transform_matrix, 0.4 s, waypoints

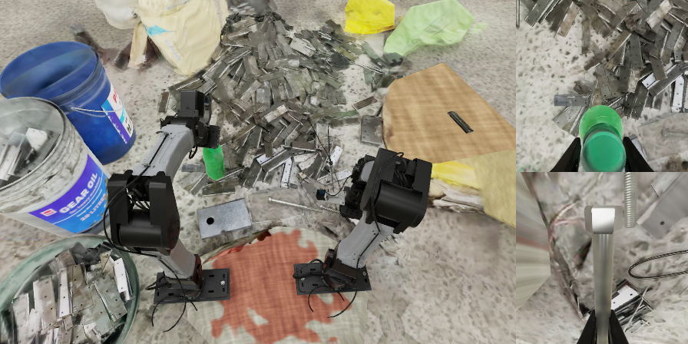R 209 -299 103, -6 2 -100, 93 -36 -6, 11. L 417 147 289, 54 -10 -84, -18 -98 0, 42. Camera -119 21 959, 51 -3 -86, -6 -100 0
right matrix: 0.365 0.929 -0.057 0.209 0.931 -0.365 0.023 -0.299 0.001 -0.061 -0.998 0.103; gripper: 0.011
left matrix: 0.822 -0.181 0.539 0.417 -0.153 -0.983 -0.098 0.147 0.548 -0.002 -0.836 0.289; gripper: 0.042

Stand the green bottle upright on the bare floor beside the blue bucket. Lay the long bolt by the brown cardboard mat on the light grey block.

right matrix: 0.183 0.983 -0.009 0.232 0.983 -0.183 -0.004 -0.135 -0.006 -0.008 -1.000 0.110; gripper: 0.000
left matrix: 0.834 0.014 0.552 0.476 0.010 -1.000 0.009 0.248 0.552 -0.002 -0.834 0.297; gripper: 0.018
